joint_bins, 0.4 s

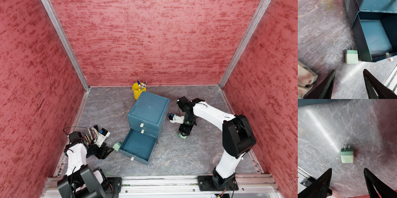R joints 25 102 74 -64 -2 -37, 280 -173 78, -3 -1 -100, 88 -47 -2, 71. L joints 33 60 27 -50 41 63, 183 292 66, 42 -50 -75, -58 -79 20, 61. Camera -141 57 880, 65 -1 -76, -2 -100 0

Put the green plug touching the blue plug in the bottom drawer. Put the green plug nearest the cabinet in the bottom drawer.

128 128 128 128 128 128 203 129 128 128 128 129 129 175
